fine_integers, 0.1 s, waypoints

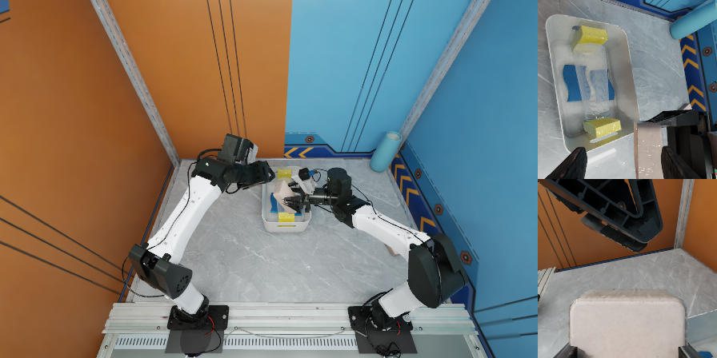R 333 11 259, 21 96 -18, 97 -23 -7, 59. L 363 79 311, 46 -55 -69, -14 -82 56, 59. Camera -113 56 881, 64 1 -77, 1 -100 -1
33292,1113,25906,-15476,-11498,-12140,5943,36313,7861,31142,24386,142,6597,5948

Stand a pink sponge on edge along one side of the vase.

33286,1110,25925,-15593,-11483,-12144,5542,33486,7373,31750,24247,176,6290,5858
